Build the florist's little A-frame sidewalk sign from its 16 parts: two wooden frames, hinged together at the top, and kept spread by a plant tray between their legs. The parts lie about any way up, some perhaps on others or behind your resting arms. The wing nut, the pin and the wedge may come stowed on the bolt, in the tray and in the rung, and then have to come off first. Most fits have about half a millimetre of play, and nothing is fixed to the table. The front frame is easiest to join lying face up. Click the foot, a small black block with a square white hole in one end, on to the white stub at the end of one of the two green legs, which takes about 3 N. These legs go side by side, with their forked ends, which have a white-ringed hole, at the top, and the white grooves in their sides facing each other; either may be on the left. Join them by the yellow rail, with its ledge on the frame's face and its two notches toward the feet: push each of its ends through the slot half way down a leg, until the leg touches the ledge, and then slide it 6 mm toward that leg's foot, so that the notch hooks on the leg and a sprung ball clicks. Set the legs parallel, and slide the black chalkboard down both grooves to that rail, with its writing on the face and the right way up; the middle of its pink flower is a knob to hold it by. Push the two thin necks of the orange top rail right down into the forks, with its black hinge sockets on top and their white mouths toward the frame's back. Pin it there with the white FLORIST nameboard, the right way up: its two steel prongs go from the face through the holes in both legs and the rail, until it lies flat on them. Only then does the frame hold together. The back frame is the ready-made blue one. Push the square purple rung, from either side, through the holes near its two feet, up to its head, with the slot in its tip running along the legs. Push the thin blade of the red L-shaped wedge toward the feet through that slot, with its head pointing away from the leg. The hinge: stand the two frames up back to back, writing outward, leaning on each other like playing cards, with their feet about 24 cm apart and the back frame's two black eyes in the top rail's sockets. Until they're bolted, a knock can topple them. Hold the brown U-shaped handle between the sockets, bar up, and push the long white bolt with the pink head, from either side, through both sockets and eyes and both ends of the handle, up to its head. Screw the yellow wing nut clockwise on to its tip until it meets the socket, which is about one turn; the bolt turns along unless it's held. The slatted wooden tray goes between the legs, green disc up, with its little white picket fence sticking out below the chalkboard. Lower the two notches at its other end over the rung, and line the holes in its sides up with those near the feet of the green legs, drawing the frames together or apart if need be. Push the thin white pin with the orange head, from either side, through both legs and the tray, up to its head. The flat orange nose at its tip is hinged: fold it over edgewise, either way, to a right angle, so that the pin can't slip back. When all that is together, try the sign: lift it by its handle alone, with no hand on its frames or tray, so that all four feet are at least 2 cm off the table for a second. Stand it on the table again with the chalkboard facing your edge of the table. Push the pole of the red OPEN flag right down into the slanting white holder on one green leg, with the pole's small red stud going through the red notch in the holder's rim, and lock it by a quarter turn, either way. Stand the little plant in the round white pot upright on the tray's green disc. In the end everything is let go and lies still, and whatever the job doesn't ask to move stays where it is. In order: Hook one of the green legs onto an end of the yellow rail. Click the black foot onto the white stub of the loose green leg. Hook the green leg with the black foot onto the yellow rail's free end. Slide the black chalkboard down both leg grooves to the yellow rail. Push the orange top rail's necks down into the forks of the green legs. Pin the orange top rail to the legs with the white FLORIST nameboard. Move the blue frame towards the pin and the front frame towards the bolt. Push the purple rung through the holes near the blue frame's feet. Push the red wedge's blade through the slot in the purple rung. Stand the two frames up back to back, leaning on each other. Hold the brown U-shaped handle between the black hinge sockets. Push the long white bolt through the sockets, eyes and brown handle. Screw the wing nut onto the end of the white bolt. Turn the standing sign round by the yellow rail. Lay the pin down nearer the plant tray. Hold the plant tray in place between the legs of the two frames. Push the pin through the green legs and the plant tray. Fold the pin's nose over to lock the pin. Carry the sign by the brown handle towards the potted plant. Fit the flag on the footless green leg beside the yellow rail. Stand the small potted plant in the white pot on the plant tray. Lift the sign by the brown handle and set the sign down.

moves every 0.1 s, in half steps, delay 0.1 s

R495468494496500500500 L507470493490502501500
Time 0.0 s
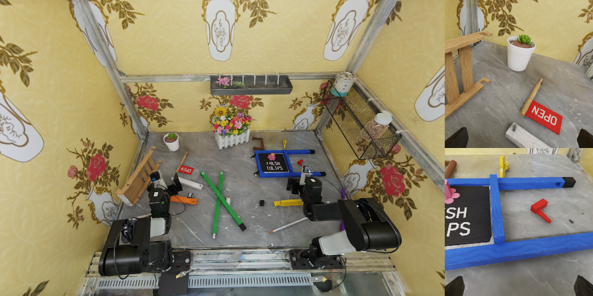C549 R595706375513544589599497487094 L430692369486520597597481518095

R489438491492498501500 L517440488480504502500
R485404489490498501500 L523408486474506502500
R483396491488498503500 L527420482460508503500
R482420479476498502500 L534466473432510506500
R485444469466500501500 L541488464412512508500
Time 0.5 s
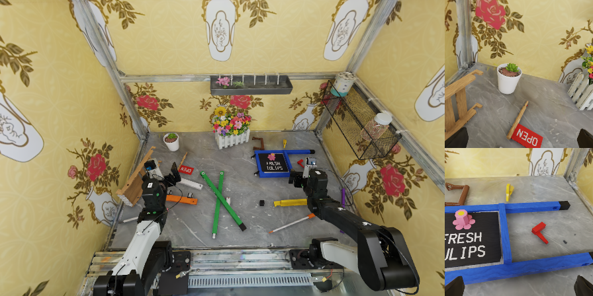C549 R593688376511542590599498489094 L434667368490518598597481514095

R483438463462498501500 L552480455403516510500
R481420462464500501500 L556472449397516513500
R472412456460498501500 L553480443397516515500
R461416449452496502500 L549490436397514515500
R459436445444496503500 L540492428401514515500
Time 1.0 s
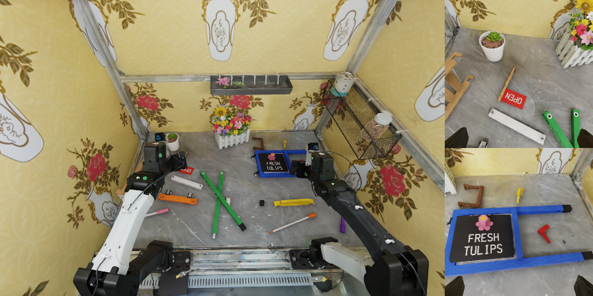C549 R588671374507554584600498493094 L445652369499557582599490508095

R459456441438498501500 L538482424405512514500
R458470437434498500500 L520498430429508512500
R458468433434496500500 L504516433451504508500
R458460433436496500500 L490530437466500505500
R458456429438496501500 L494516456480500504500
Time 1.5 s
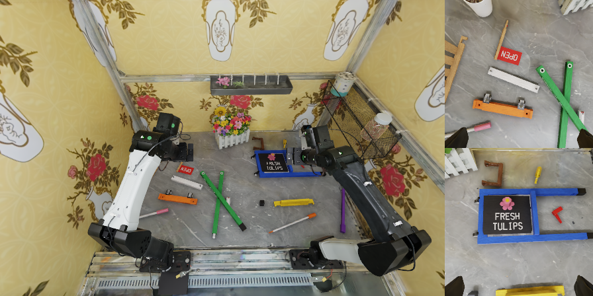C549 R575652370500578563600500500094 L453646363499588548600500502095

R474478436452498500500 L498504474490500501500
R495502442464500499500 L499500484
R510520449474502498500 L499496490
R507512465484502497500 L500494496
R504504480492502499500 L500494500
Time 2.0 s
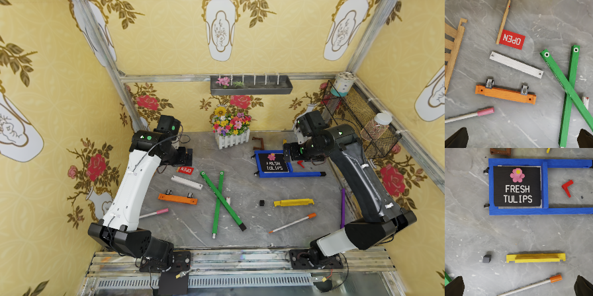C549 R570648364498589545600501503094 L453648359498591541600501502095

R503500488 L500496502
R501498492
R500496496
R498496500
R498496502
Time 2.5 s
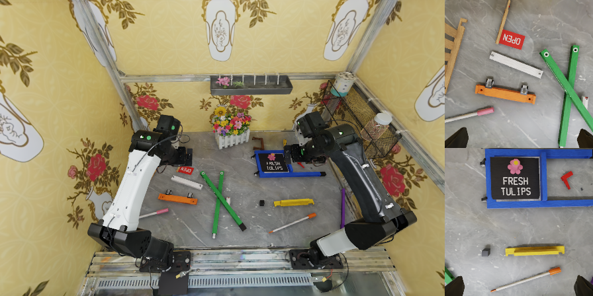C549 R571648361499591542600500502094 L453648359498591541600501502095

hold
hold
hold
hold
L534510525504512498495
L566522548506526495495
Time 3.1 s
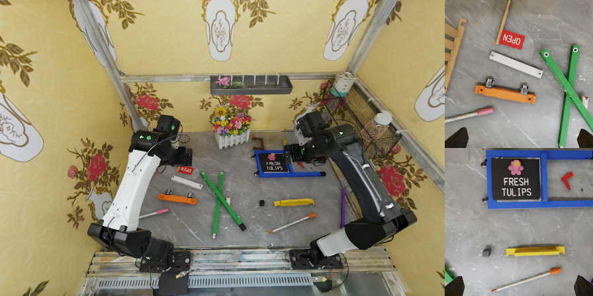C549 R571648362499591542600501502094 L453647359499591542600501502094

L604540569506540495492
L626560585504548496495
L638574584504552496492
L643576578505554494494
L638570562507552493492
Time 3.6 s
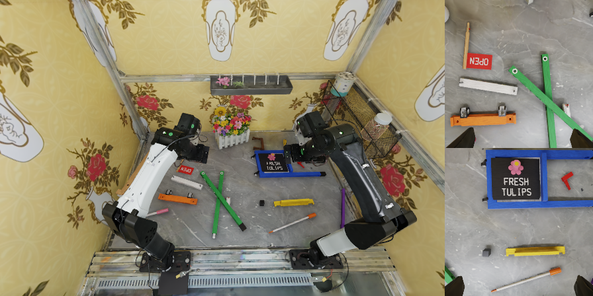C549 R571648362499591542600501502094 L473654370513589544597497477081

L631564553509548493495
L636570540509550493493
L643578534509552493495
L653586523507554493492
L656590515507554493494
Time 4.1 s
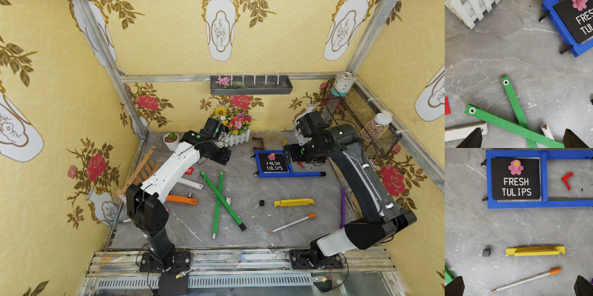C549 R571648362499591542600501502094 L499665377530586541585495448070

L655592501509554491491
L652592491511554491494
L649592479511554491492
L648592473511554489495
L633590464511552489493
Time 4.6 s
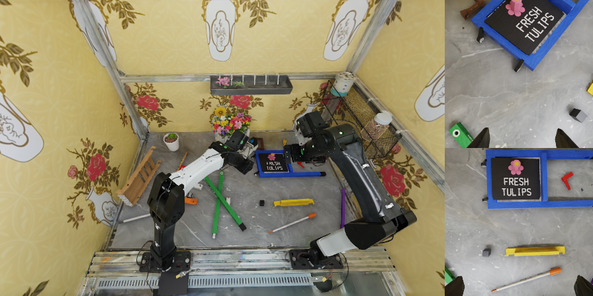C549 R571648362499591542600501502094 L528679375547582533563494423056

L621588459509548491495
L616592448511550491492
L621594437511552489494
L620602421511554487492
L617606414511554487494
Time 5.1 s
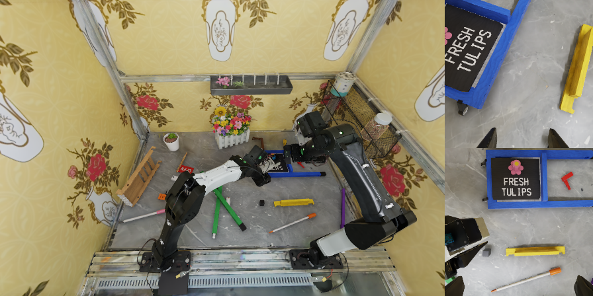C549 R571648362499591542600501502094 L552693365561577521537496407044

L603600413511550487493
L593594416511546487495
L559568445507532491500
L530546473503520494500
L509532491502510498500
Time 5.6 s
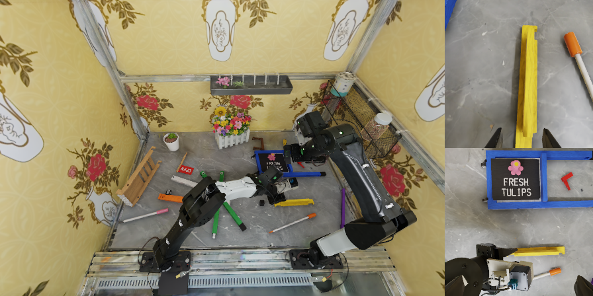C549 R571648362499591542600500502094 L569706349569572507511500401036

L500528504
L496530502
L494532503
L494534503
L492532501
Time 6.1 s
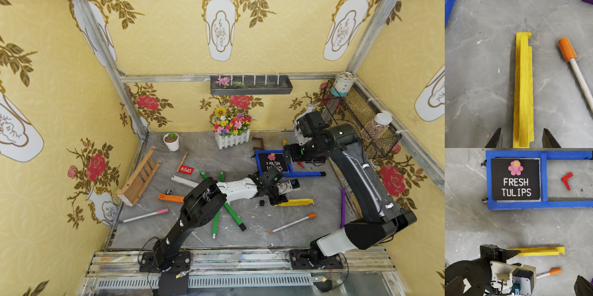C549 R571648362499591542600500502094 L572707348571570506507501400036

L492522501
L496506500
L500494500
L502494500
L502494500
L502494502
L502494500
L502494500
L502494500
L500494500
L502494500
L502494500
L514504501
L528512500
L528512500502500498500
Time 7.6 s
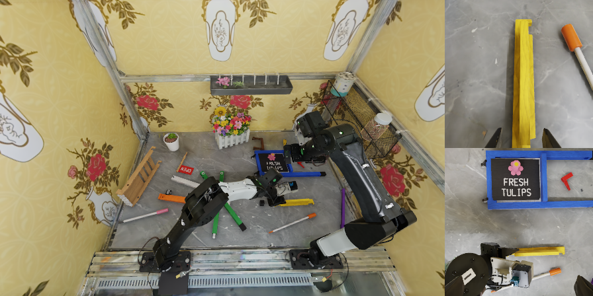C549 R571648362499591542600500502094 L570711348570572505507500400036

L530524497
L528528496
L532526495
L532520495
L526516496
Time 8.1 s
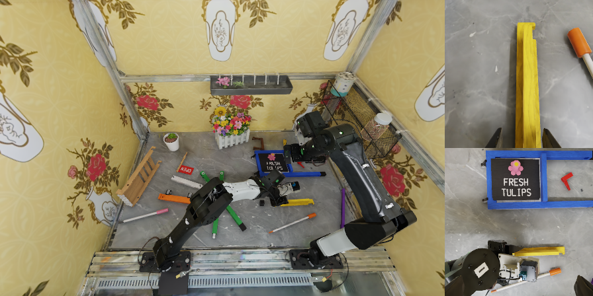C549 R571648362499591542600500502094 L575714349570571505506500400036

L524514498
L524516498
L524518498
L522518498
L516516497
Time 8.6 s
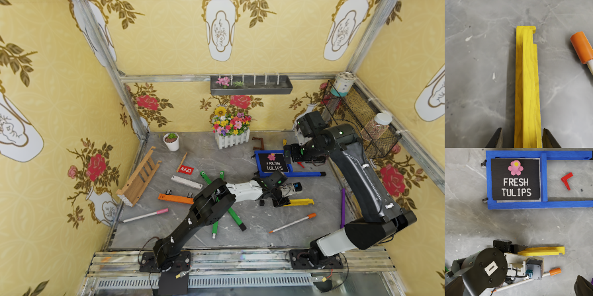C549 R571648362499591542600500502094 L578716349571571505506500400036

L512510497
L510508497
L512506497
L510508497
L510506497
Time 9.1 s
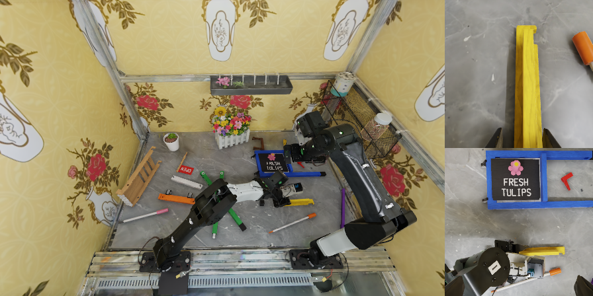C549 R571648362499591542600500502094 L578717349570571505506501400036

L506506497
hold
hold
hold
hold
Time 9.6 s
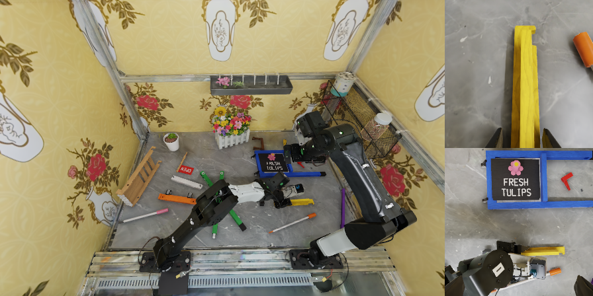C549 R571648362499591542600500502094 L579718349570571506507501400036

hold
L500500500500500498464
L500500500500500498464
L498500500500500498486
L498502498498500500491
L498502498498502500491
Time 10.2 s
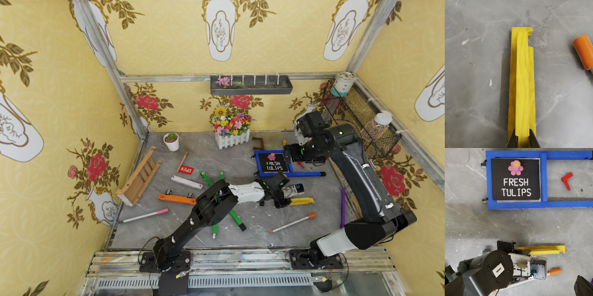C549 R571648362499591542600500502094 L580717349571570506507501400010

L498504496498502500491
L498480496
L497458494
L497442494
L498424496
L500426496
L500430498
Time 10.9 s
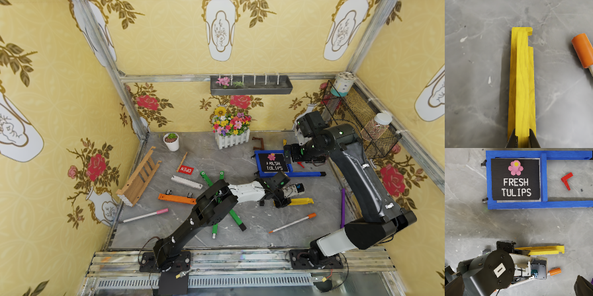C549 R571648362499591542600500502094 L579717349569572505507500400010

L502432498503502494491
L504432500503502494491
L504432500503502494491
L504432500503502492491
L504440502503502492491
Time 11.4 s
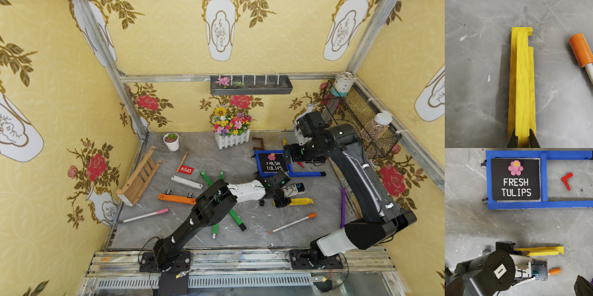C549 R571648362499591542600500502094 L579715348568573504507499400010

L504456502503502494491
L502484502
L498508500
L494518499
L496518500
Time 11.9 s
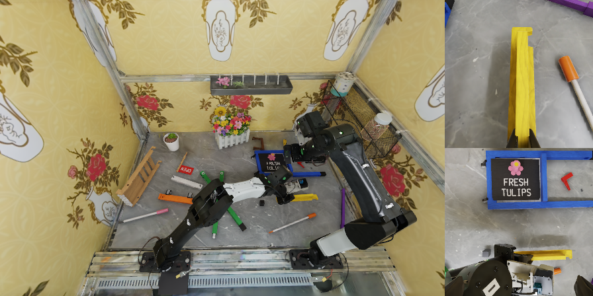C549 R571648362499591542600500502094 L580706348571570505506501400010

L498516500
L498514500
L498514500
L498514500
L498514500
L498514500
L498514500
R483482465506478501500 L466500527500500504491
R466462433514456501500 L436486554503502506491
R447454404520436502500 L406472572505504510491
R438452389522426504500 L391448582507506507491
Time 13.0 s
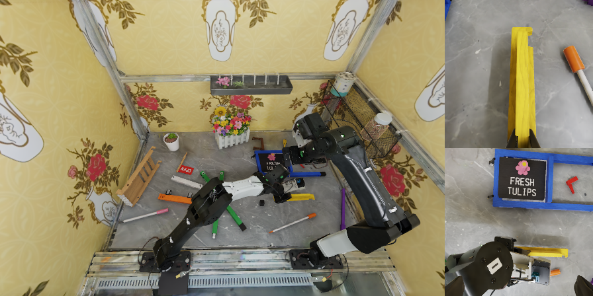C549 R567645357494589545599500513094 L575708352569572504505501400010

R421488423519436506500 L390420570508508505491
R404526460513448507500 L394408551508514501491
R383568498507462509500 L383408540508516501491
R369582517507474513500 L369416536506518503491
R365582514510480519500 L354422529504516504491
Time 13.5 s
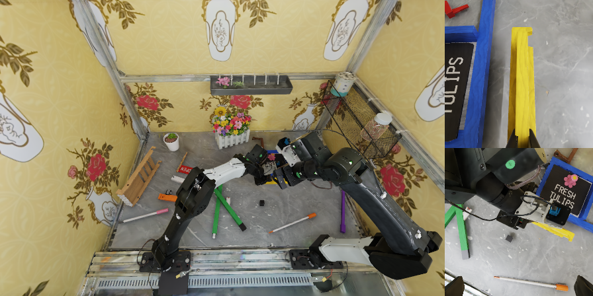C549 R553645344476585548588498547094 L556699368567574507504505400010

R364576508512486525500 L349420523502516504491
R377570499512490527500 L368428505500516502491
R389566492510494527500 L389434492500516500491
R396570477509494529500 L434452478498516498491
R397576465509494529500 L469466471498514498491
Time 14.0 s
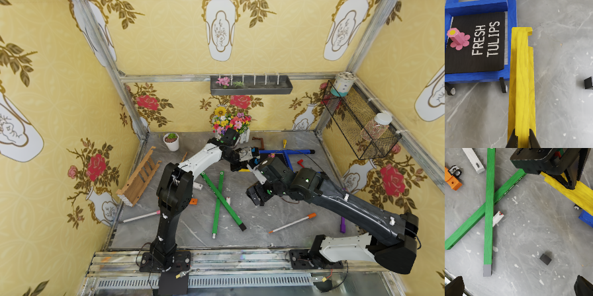C549 R528667340462582543579503562094 L527686379565575507500508400010

R405586450505492530500 L491478469498510498491
R411584444505494530500 L498478474498508498491
R430586458502500524488 L500478478498504496491
R446588475502506520488 L500476478
R468590505499514510473 L500478482
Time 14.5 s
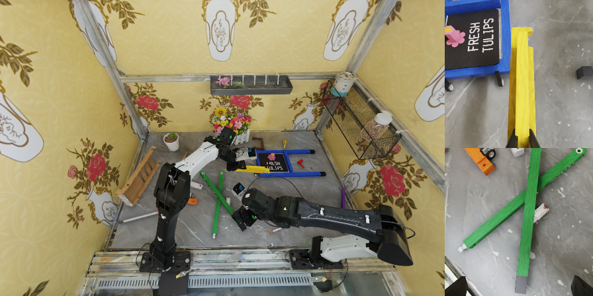C549 R514687327452579539572509569089 L524686378565576503496508400010

R486596523498518502479 L501482488
R497590530498520498473 L501494492
R507588532500518496483 L500504498
R506554526500514500491 L500508500
R504522520502510504500 L500506500
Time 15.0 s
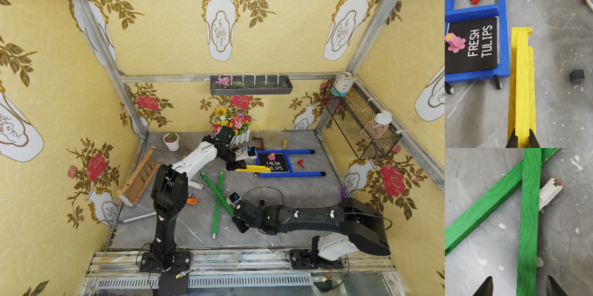C549 R512710327459582540577507564046 L524682376567574503496508400010

R499500514503508506500 L500506502
R501498510502506504500 L500506502
R505500508502506502500 L500504502
R507502507 L500504502
R506502505
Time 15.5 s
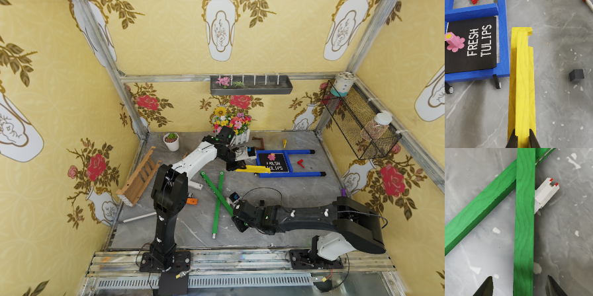C549 R512711329459581541578508562046 L524682376567574503496508400010

R506504503
R506502501
hold
hold
hold
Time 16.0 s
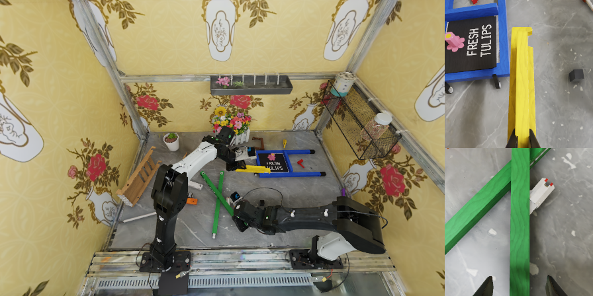C549 R512711329459581542579508561046 L524682376567574503496507400010

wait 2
R493512507
R487524513498500502500
R487524513
R487530511
R483526508
R480526506
R480526504
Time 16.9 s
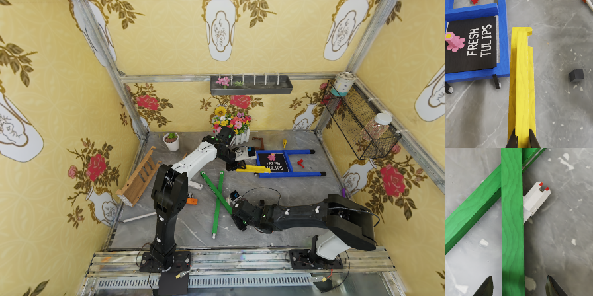C549 R511715333460581544581508558046 L524682376567574503496507400010

R482520502
R482516502498494502500
R482516502498494502500
R480518502498494502500
R482518502496494500500
